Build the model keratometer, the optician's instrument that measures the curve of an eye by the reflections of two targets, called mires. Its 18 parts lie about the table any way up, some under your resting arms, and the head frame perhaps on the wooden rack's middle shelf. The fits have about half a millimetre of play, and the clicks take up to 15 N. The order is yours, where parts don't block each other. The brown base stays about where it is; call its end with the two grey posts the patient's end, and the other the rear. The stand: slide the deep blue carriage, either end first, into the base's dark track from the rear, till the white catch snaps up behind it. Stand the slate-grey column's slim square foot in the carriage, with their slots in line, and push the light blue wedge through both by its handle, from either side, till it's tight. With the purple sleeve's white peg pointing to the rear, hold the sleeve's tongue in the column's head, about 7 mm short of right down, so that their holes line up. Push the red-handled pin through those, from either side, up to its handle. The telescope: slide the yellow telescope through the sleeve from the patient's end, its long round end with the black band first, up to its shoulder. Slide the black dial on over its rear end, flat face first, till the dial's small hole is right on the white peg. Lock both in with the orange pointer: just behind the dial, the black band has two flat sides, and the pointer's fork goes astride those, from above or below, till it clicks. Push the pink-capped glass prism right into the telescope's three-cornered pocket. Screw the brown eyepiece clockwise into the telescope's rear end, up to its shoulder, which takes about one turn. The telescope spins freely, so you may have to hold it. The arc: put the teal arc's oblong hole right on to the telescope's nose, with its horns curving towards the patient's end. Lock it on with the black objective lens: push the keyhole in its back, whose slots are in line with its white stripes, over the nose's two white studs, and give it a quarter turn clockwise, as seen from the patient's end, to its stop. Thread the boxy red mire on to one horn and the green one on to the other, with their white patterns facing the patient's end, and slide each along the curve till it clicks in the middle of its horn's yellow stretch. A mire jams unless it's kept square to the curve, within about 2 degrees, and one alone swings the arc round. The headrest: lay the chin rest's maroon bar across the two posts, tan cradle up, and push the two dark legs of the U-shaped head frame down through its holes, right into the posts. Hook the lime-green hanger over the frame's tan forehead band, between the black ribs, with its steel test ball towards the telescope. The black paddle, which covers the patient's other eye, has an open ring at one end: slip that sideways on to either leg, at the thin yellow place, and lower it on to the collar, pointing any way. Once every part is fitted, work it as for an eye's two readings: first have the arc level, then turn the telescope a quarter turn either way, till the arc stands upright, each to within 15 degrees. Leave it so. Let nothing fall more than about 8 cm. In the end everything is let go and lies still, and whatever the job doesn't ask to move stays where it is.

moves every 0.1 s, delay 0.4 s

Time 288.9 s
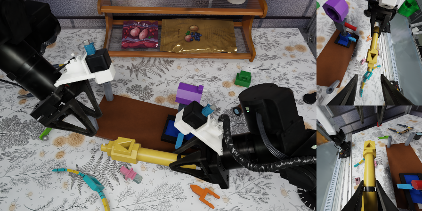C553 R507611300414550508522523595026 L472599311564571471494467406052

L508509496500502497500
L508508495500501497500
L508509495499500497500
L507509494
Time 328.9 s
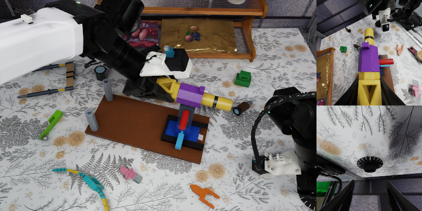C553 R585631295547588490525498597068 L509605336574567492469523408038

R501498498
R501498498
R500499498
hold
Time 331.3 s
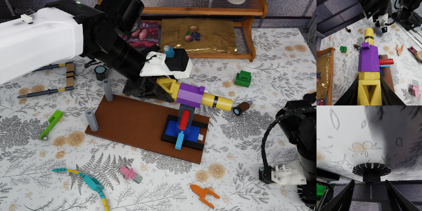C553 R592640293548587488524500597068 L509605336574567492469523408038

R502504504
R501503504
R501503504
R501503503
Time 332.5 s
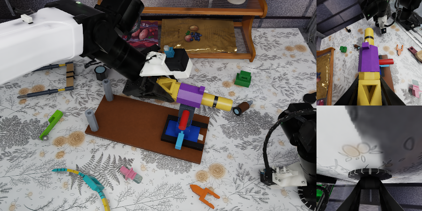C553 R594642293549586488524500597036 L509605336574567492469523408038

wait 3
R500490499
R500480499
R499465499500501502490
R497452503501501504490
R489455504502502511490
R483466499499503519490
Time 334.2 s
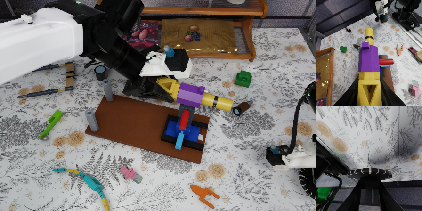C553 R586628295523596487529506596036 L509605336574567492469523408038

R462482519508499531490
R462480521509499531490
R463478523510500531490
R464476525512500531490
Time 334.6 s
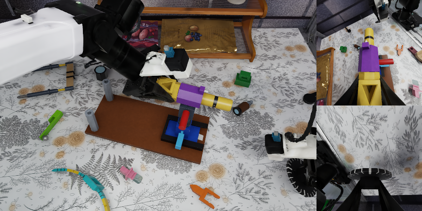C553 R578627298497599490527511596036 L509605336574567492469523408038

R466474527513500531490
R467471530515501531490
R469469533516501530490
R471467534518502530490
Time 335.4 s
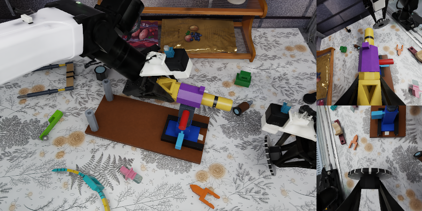C553 R563621306451587501525513596036 L509605336574567492469523408038

R476463532518504527490
R476468527515504523490
R476472522511503520490
R478474518509502515490
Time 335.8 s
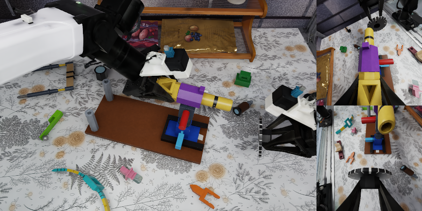C553 R556615314430570515527506596036 L509605336574567492469523408038

R481475515508501511490
R484477512507501508490
R485479510506500507490
R486481509505500507490
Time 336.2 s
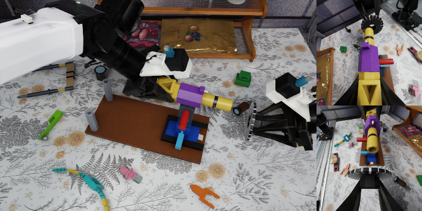C553 R551611321420556524530502595036 L509605336574567492469523408038

R487482508505500506490
R487482507505500506490
R490482506505500505490
R493482505506500505490
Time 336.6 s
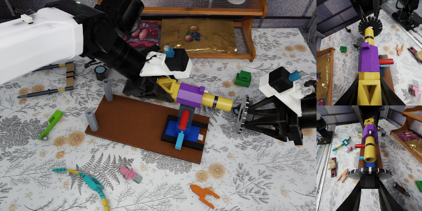C553 R547610323419553525531501595036 L509605336574567492469523408038

R495483505505500505490
R496484504505499504490
R496484503505499504490
R496484503505499504490
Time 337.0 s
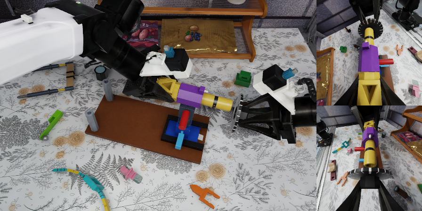C553 R544609324418552526531502595036 L509605336574567492469523408038

R496484503505499504490
R496486503504498504490
R497490503503499502490
R499494503
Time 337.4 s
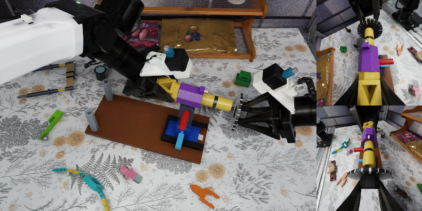C553 R544609324418551526532502595036 L509605336574567492469523408038

R500497502
hold
hold
hold
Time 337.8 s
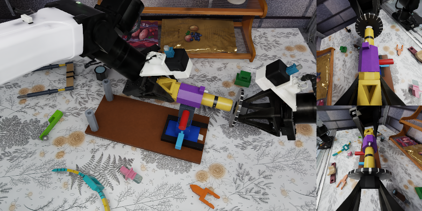C553 R543606325416548527531500595036 L509605336574567492469523408038

hold
hold
hold
R498500499500500501490
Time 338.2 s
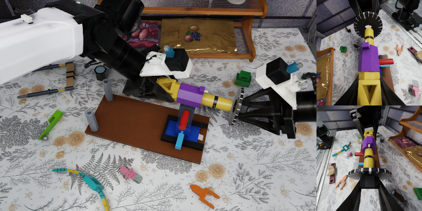C553 R543605325416547528531499595036 L509605336574567492469523408038

R494499499
R495499499
R496501499
R498503499
R499504499
R499504498
R499505498
R499505498
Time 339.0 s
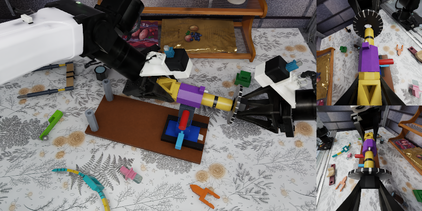C553 R542604325416546528531498595036 L509605336574567492469523408038

R499505498
R499504499500501500490
hold
R499500501
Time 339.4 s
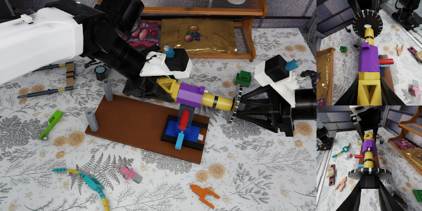C553 R542604326416546528531498595036 L509605336574567492469523408038

R499499502
hold
R499500501499501500490
R498499502500500499490
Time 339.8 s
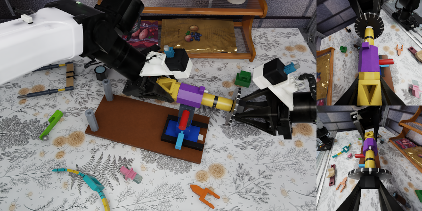C553 R541605325416546528531499595036 L509605336574567492469523408038

R497496502
R498497503
R499498503
R499498502
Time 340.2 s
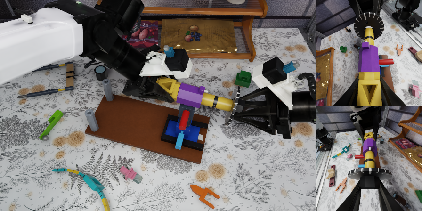C553 R541605325416546528531500595036 L509605336574567492469523408038

R499499501
R498499499
R498498498
R498497498
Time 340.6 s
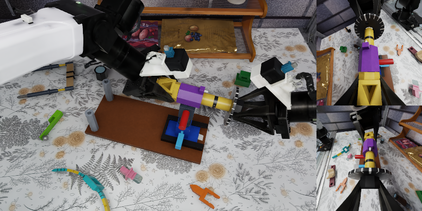C553 R540605325416546528531500595036 L509605336574567492469523408038

R498496499
R498495500
R499494502
R498497502
R497499502
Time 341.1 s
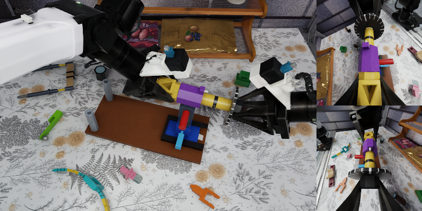C553 R540605325416547529532499595036 L509605336574567492469523408038

R497499502
R498499502
R498498502
R498498501
R498498501
R498498501
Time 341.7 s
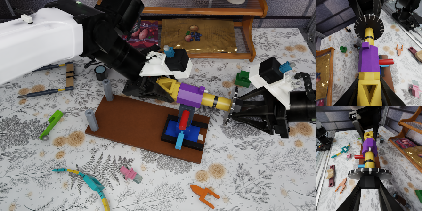C553 R540605325417547529532499595036 L509605336574567492469523408038

R498498501
R498498501
R499498501
hold
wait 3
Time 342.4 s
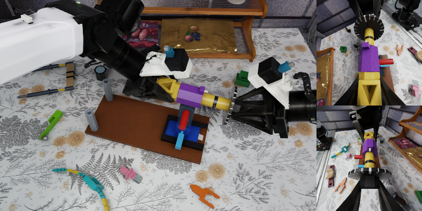C553 R540605325417547529532499595036 L509605336574567492469523408038

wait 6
R496498503
R492498505501500501490
R489497506
R488497507
R488497506
R488497506
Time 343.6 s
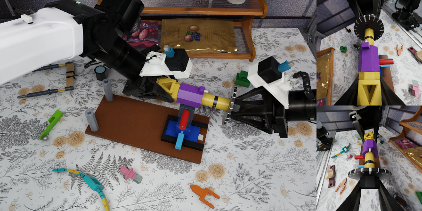C553 R539605326416547528531499595036 L509605336574567492469523408038

R488497507503500501490
R488497507503500501490
R490497506503500501490
R491498505503500501490
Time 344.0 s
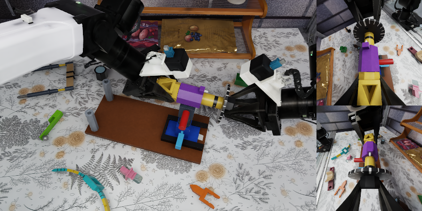C553 R536605327416547527531500595036 L509605336574567492469523408038

R491498504503500501490
R491498504504499501490
R491498503504499501490
R491498503503499501490
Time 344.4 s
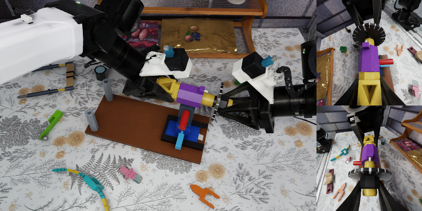C553 R533605328416547527531501595036 L509605336574567492469523408038

R493498502503499501490
R495498502503499501490
R496498501503499501490
R496498501503499501490
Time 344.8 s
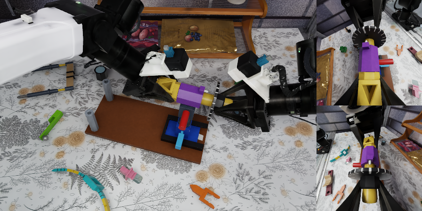C553 R531605328416547527531500595036 L509605336574567492469523408038

R496498501503499501490
R497498501503499501490
R498499500503499501490
R498498500
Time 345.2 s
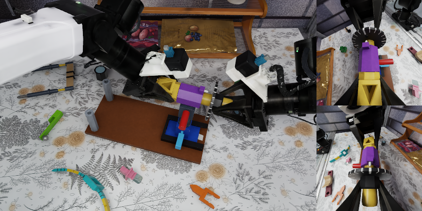C553 R531605328416547527531500595036 L509605336574567492469523408038

hold
hold
hold
hold
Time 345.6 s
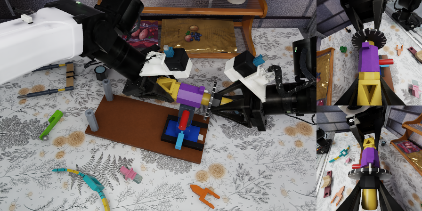C553 R530605329416547527530499595036 L509605336574567492469523408038

hold
hold
hold
R497498501
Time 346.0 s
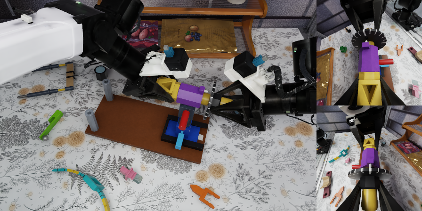C553 R530605329416547527530498595036 L509605336574567492469523408038

R494497502500500500490
R494496503
R492496504
R491496504
R491496503
R491497503
R492496502
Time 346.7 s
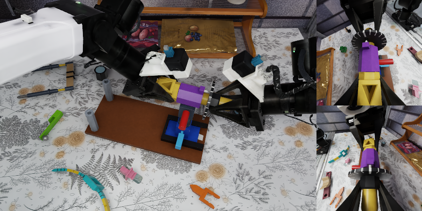C553 R529605329416547528531498595036 L509605336574567492469523408038

R492495502
R493495502
R494495502502497501490
R495495501502497501490
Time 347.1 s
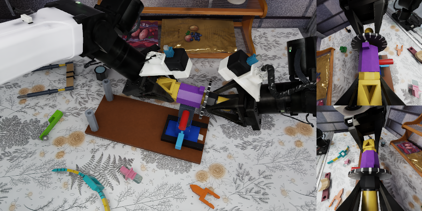C553 R528605329417547528531498595036 L509605336574567492469523408038

R495495501501497501490
R495495501501497501490
R496495501
R497495501
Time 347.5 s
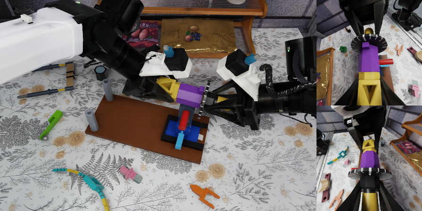C553 R527605330417548528532499595036 L509605335574567492469523408038

R497495501
R497496500
R497496500
R497496500
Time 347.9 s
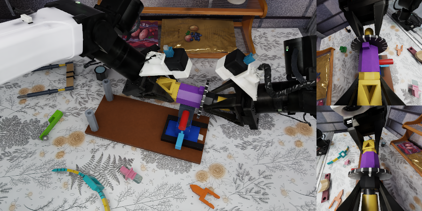C553 R526605330417548528531499595036 L509605335574567492469523408038

R497496500
R497496500
R498496500
R497496500
